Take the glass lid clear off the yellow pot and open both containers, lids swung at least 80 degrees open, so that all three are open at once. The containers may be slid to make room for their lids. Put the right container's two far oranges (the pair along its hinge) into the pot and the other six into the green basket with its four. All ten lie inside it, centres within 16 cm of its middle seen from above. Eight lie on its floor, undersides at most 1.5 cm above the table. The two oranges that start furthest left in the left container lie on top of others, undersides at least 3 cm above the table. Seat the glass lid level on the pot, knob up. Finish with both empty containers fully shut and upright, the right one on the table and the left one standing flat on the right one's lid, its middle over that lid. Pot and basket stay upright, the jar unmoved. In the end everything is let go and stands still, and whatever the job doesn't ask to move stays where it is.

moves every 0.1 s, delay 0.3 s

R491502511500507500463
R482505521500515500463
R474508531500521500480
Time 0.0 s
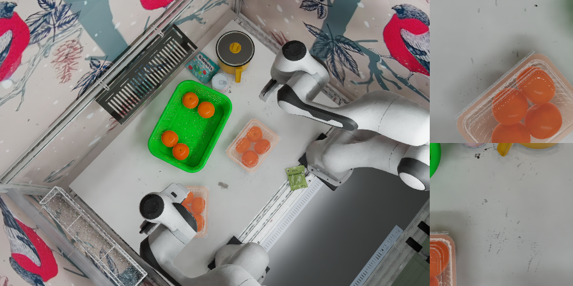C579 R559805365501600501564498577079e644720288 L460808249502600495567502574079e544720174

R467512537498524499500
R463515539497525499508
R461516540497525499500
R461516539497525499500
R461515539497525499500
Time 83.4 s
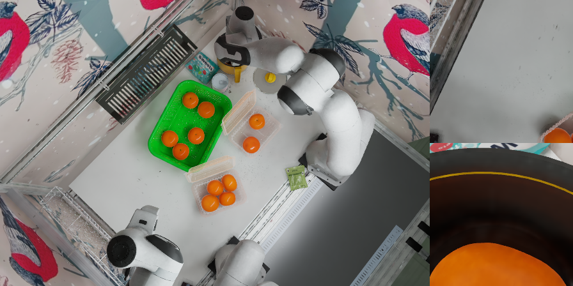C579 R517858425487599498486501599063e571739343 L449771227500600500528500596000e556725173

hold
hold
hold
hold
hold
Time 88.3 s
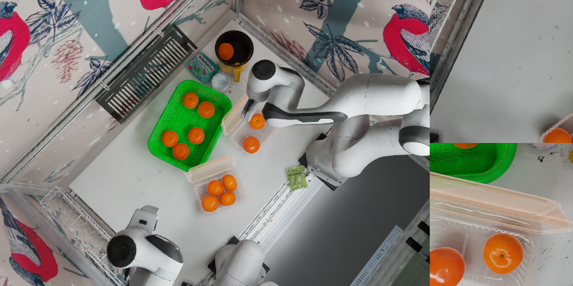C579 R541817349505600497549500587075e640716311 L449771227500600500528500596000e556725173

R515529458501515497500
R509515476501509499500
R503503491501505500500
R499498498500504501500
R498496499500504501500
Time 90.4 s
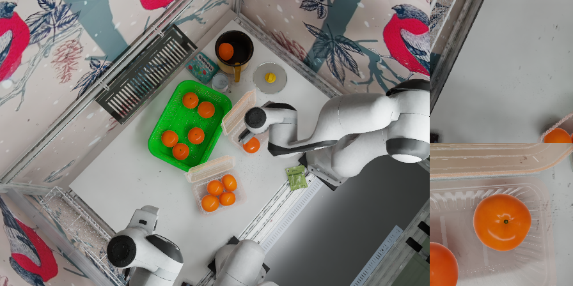C579 R546842336522595520570470564075e624714309 L449771227500600500528500596000e556725173

R498541516
R501537515
R502536514
R501534513
R501532512
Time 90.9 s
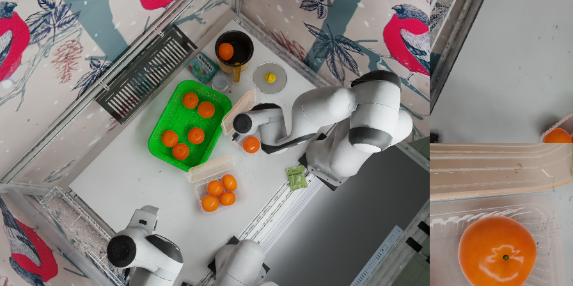C579 R545855341527593525569463562075e603715315 L449771227500600500528500596000e556725173

R501530511
R501529511
R500528511
R500528511
R500528511
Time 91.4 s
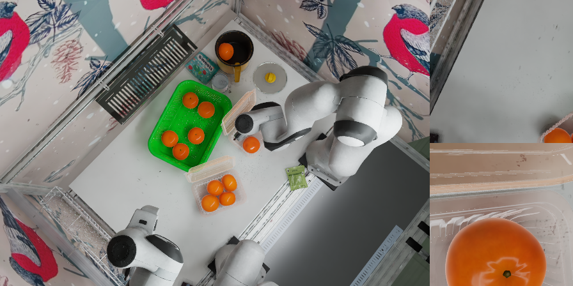C579 R547863343527593525569463562075e597718318 L449771227500600500528500596000e556725173

R500529511
R498524510
R497520508
R496515507
R495513507
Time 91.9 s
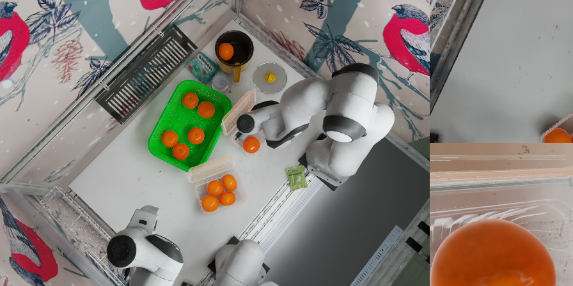C579 R549868345527593525569463562075e591720321 L449771227500600500528500596000e556725173

R496511506
R496511506
R497511505
R498509504
R499506502
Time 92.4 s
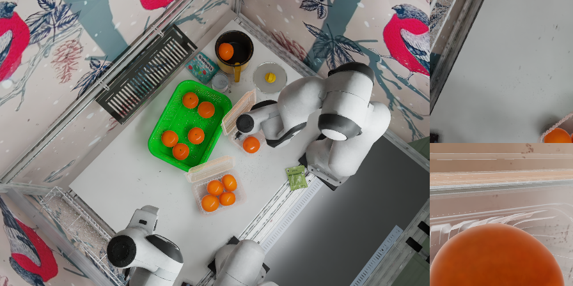C579 R548870346527593526569462562075e588721323 L449771227500600500528500596000e556725173

R499502500
hold
R500497499
R500496499
R500496499
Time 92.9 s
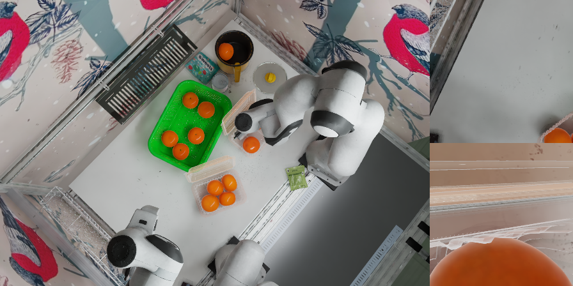C579 R548874347528593525568462563075e585723325 L449771227500600500528500596000e556725173

R500496499
R500496499
R500496499
R500496499
R501497499
R501497498
R502499498
R503499498
R504500498
R503500499
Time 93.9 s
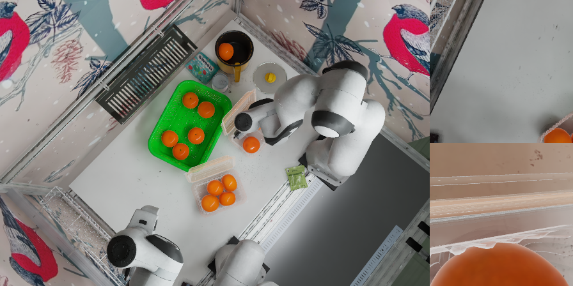C579 R547873347527593525568463563075e586723325 L449771227500600500528500596000e556725173

R502500499
hold
hold
R500500500500500500495
R500500500500500500495
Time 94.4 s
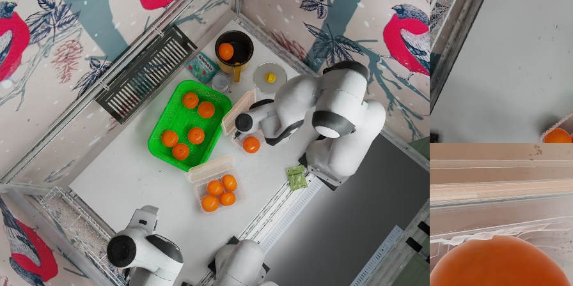C579 R548873347528593525568463563075e586723324 L449771227500600500528500596000e556725173

R500500500500500500495
R500500500500500500495
R500500500500500500495
R500500500500500500495
R500500500500500500495
R500500501500500500495
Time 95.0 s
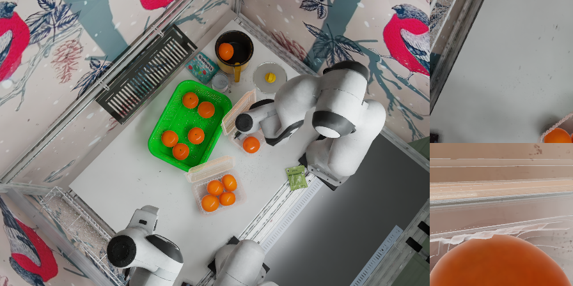C579 R548873347528593525568463563068e586723324 L449771227500600500528500596000e556725173

R500500501500500500507
hold
hold
hold
R499488500
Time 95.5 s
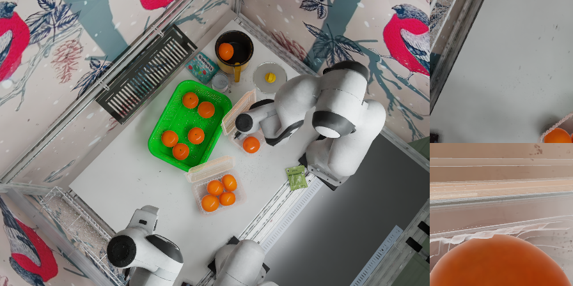C579 R548873346528593525568463563067e587722324 L449771227500600500528500596000e556725173

R498476499
R497466497
R497458496
R498450497498497500500
R499445500497496500500
R500436505495493500500
R500428509494491500500
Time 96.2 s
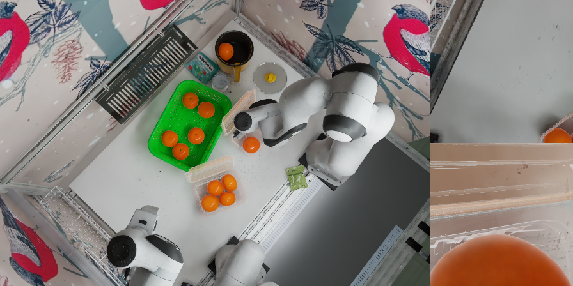C579 R546865346528593526569462562067e594719320 L449771227500600500528500596000e556725173

R500423511493490501500
R500421511492489502500
R499420512491489502500
R497421513491489502500
R494424515491489501500
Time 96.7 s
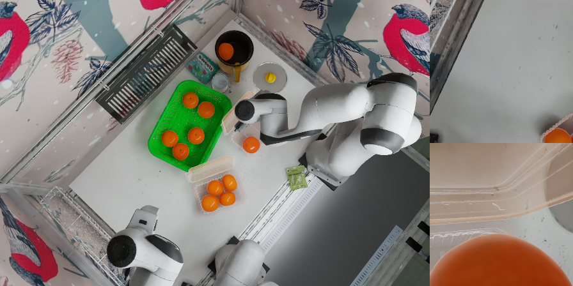C579 R545838350525594524563465569067e618714310 L449771227500600500528500596000e556725173

R492428517490489501500
R489439524490489501500
R487448532489489501500
R484463544489489501500
R482475553489489500500
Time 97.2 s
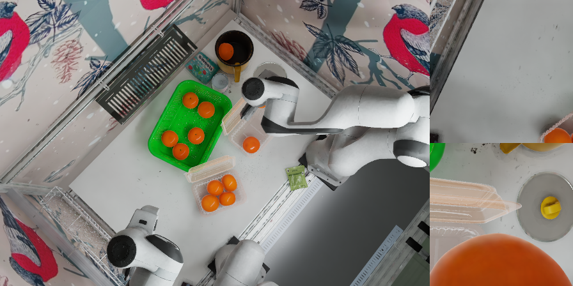C579 R545812356521595521555470578067e636715304 L449771227500600500528500596000e556725173

R479490564489489499500
R475503572489489498500
R473517575489489498500
R470527577490489498500
R470538576491489499500
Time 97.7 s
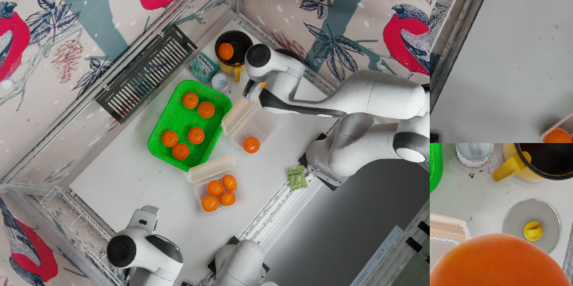C579 R542797374516598514544480588067e633715309 L449771227500600500528500596000e556725173

R471545574491489499500
R473552571491489500500
R474556570492489500500
R475558570492489501500
R476559570493489501500
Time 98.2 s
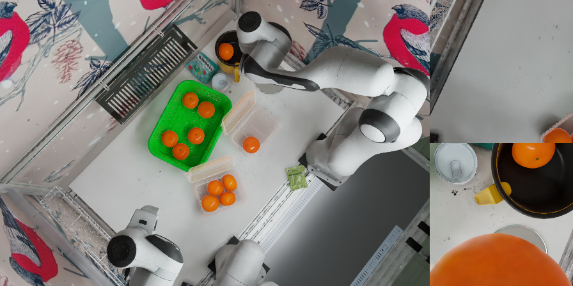C579 R535808397515599506533489594067e613715320 L449771227500600500528500596000e556725173

R479559566493489501500
R481558562494490501500
R485556547495492501500
R489554534497495501500
R492552521498496501500
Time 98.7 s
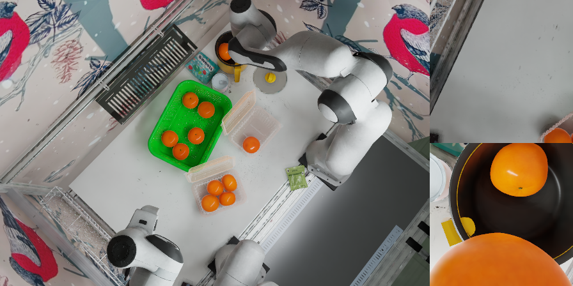C579 R530827417515599499522497598067e593722333 L449771227500600500528500596000e556725173

R495550513499497502500
R497543510499498502500
R499538509499498503500
R501533508498498503500
R502530507498498503500
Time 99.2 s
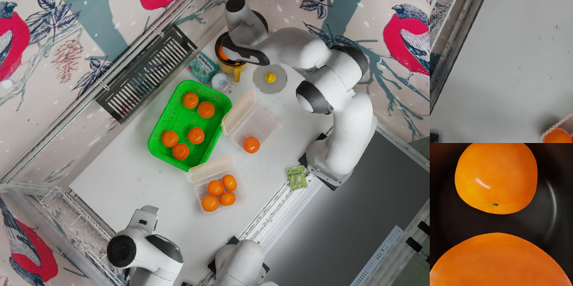C579 R529842423516599499519498598067e583730341 L449771227500600500528500596000e556725173

R502529506498498503500
R502530505499498503500
R502531505499498503500
R503532505499498503500
R503526505498498502500
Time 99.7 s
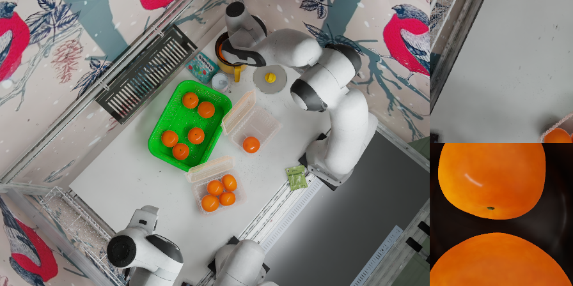C579 R530850424516599498519499598067e580733344 L449771227500600500529500596000e556725173

R502521505498499502500
R502516506498499502500
R502513506499499503500
R502513506499499503500
R501513506499498502500
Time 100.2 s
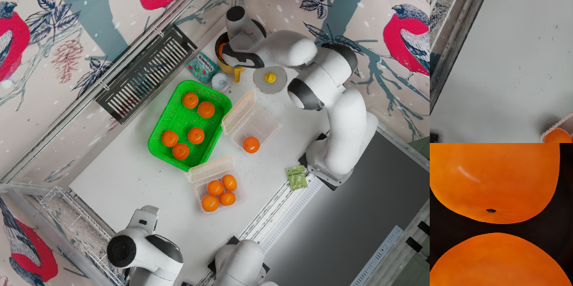C579 R530855423516599498518499598067e578735345 L449771227500600500529500596000e556725173

R502512505
R501510504
R500506503
R499502503
R498499502
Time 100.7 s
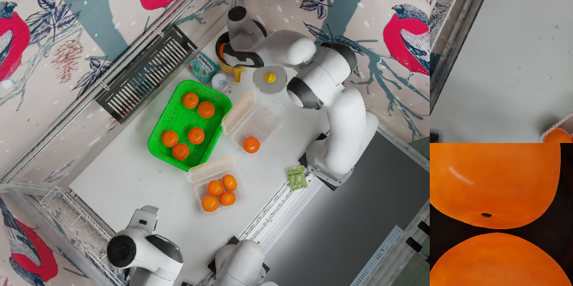C579 R531857424514599498517500599067e578736346 L449771227500600500529500596000e556725173

R498497502
R498497501
R498497501
R498498501
R499498500
hold
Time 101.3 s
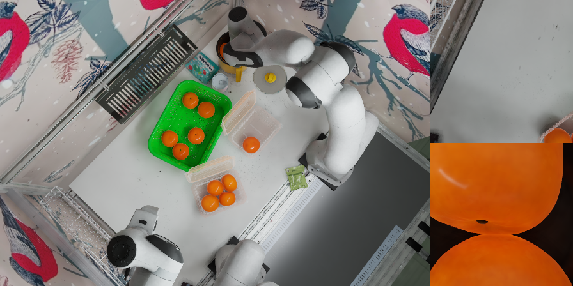C579 R531859425514599498517500599067e578737347 L449771227500600500529500596000e556725173

hold
hold
R500500499499500500514
R500500499499500500511
R500500499499500500508
hold
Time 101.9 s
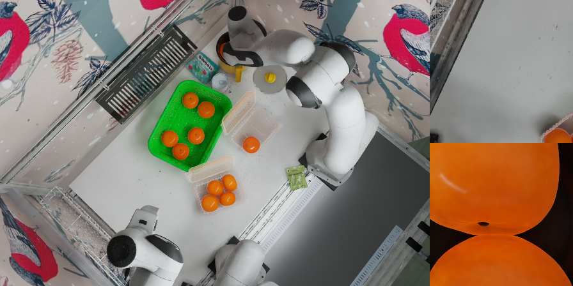C579 R530858425514599498517500599068e578737347 L449771227500600500529500596000e556725173

hold
hold
hold
hold
R500487500
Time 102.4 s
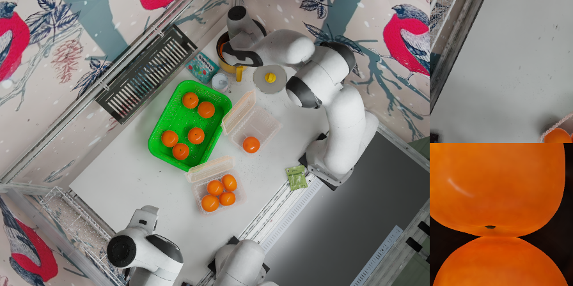C579 R530858425514599497517500599076e578737347 L449771227500600500529500596000e556725173

R499473500
R498459501
R498448500
R501446497501501500500
R504449495
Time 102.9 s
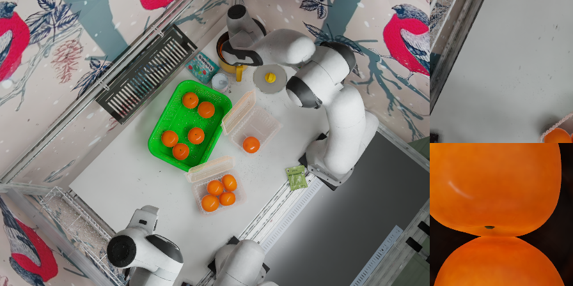C579 R530856425514599496517501599076e578736347 L449771227500600500529500596000e556725173

R511461490503508499500
R515473486504515499500
R521485481504521498500
R524492475504524498500
R525495472504526498500
